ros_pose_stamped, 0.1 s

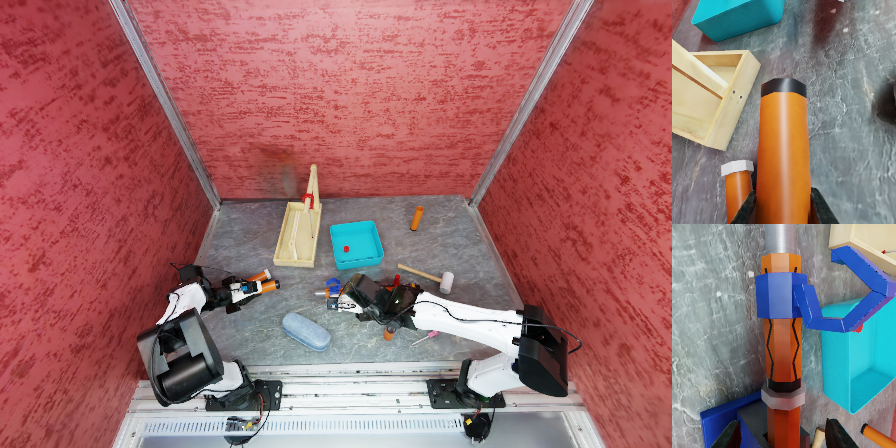R 236 -21 129, 57 23 -79, 81 3 59, 50. L 272 305 97, 46 -66 -59, -88 -25 -41, 28. Camera -116 51 888, 64 0 -77, -1 -100 0
right_pose: {position: {x: 0.2365, y: -0.0208, z: 0.1292}, orientation: {x: 0.632, y: 0.705, z: 0.289, w: 0.142}}
right_gripper: {position: 0.0496}
left_pose: {position: {x: 0.2724, y: 0.3053, z: 0.0966}, orientation: {x: 0.654, y: -0.606, z: 0.443, w: 0.095}}
left_gripper: {position: 0.0279}

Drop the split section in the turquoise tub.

right_pose: {position: {x: 0.2389, y: -0.0099, z: 0.1327}, orientation: {x: 0.631, y: 0.688, z: 0.321, w: 0.158}}
right_gripper: {position: 0.0502}
left_pose: {position: {x: 0.2723, y: 0.3053, z: 0.0968}, orientation: {x: 0.654, y: -0.606, z: 0.443, w: 0.096}}
left_gripper: {position: 0.0000}
